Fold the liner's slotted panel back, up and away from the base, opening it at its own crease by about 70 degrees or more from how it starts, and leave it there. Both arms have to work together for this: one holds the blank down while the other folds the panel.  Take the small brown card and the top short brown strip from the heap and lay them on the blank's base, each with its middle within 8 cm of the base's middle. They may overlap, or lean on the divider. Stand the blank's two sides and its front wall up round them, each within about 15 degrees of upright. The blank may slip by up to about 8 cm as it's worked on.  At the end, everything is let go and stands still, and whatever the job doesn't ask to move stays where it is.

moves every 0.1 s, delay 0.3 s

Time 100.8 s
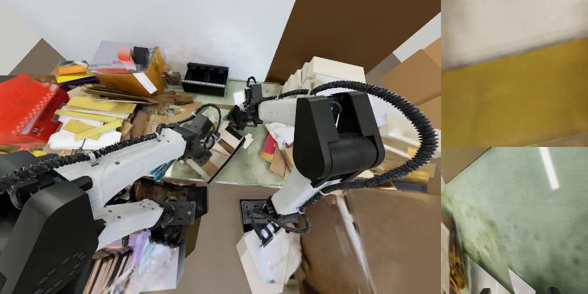C568 R510627340441575530564566461038 L484632295509599511572501431006

R495481497502504501500 L510508510504498496500
R498484498502505500500 L510508510504498496500
R497482498503504500500 L510508510504498495500
R497481498503504500500 L510508510504498496500
R500482502504504499500 L510508510504498496500
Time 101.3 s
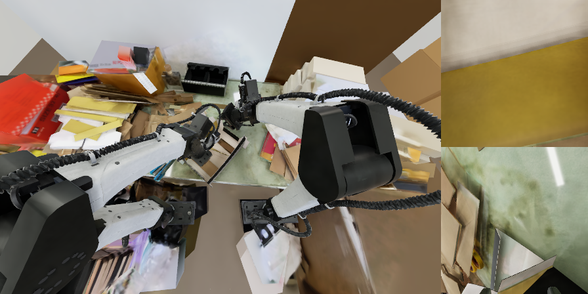C568 R504621337439573529563568463038 L484632295509599511573501431006

R502484504504505499500 L510508510504498496500
R503485504504505499500 L510508510504498496500
R504486504504505499500 L510508510504498496500
R504485506504504499500 L510508510504498496500
R503485507504504499500 L510508510504498496500
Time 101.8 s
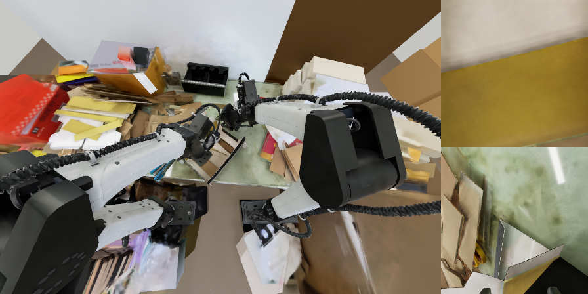C568 R502620335438573529563568463038 L484632295509599511573501431006

R503486506504504499500 L510509510504498496500
R502490505503503499500 L510508510504498496500
R501495504 L510508510504498496500
R500499503 L510508510504498496500
R500500502 L510508510504498496500
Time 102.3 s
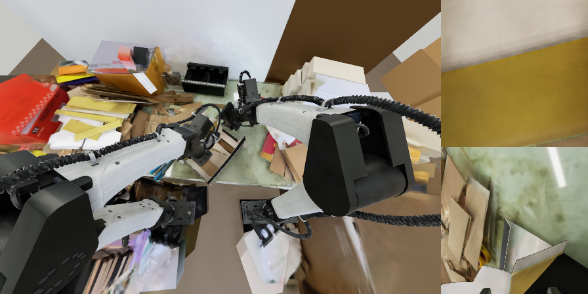C568 R502617335439573532562569463038 L484632295509599511573501431006

L510508510504498496500
L510508510504498496500
L510508510504498496500
L510508510504498496500
L510508510504498496500
L510508510504498496500
L510508510504498496500
L510508510504498496500
L510508510504498496500
L510508510504498496500
L510508510504498496500
L510509510504498496500
L510508510504498496500
L510509510504498496500
L510508510504498496500
R512494502 L505505505504498496500
R524486504 L500502501504498496500
R538473501 L502488501504499496500
R549461495 L503474501503499496500
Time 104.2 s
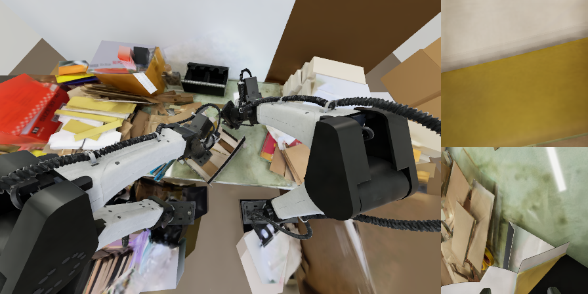C568 R503616336440573534562569463038 L484632295509599511573501431006

R550451486499498502500 L509454497502499497500
R547446481499496503500 L515434493503499497500
R529463479498495503500 L516427497504499496515
R512483479496494503500 L512433495502498497515
R499497479494494503500 L504445492499497499509
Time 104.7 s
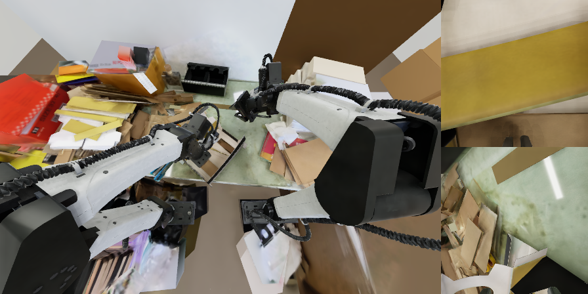C568 R519605340443573538562568462038 L483627294510599512573501432006

R496499483495496503500 L502459491
R497496489497497503500 L502463492500498499520
R497495491498498503500 L502464494501498498520
R498495493499498503500 L504463497503499497510
R498495496 L505464499504499497500
